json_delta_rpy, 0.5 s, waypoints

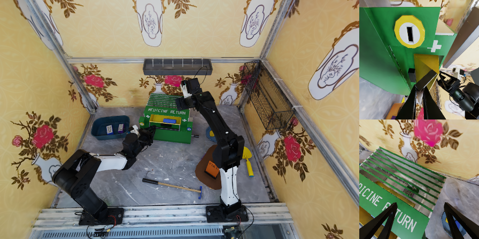R 519 -113 270, 65 25 -72, 35 -94 0, 90. L 407 68 180, 87 -48 -9, 9 -3 100, 12. Camera -130 -64 895, 64 -2 -77, -2 -100 1

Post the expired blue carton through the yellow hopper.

{"right": {"position": {"x": -1.1, "y": -0.9, "z": 2.0}, "rotation": {"roll": 0.0, "pitch": -0.2, "yaw": -0.4}}, "left": {"position": {"x": 18.4, "y": -7.2, "z": 29.1}, "rotation": {"roll": 0.0, "pitch": -0.3, "yaw": -0.6}, "grip": 0.11}}
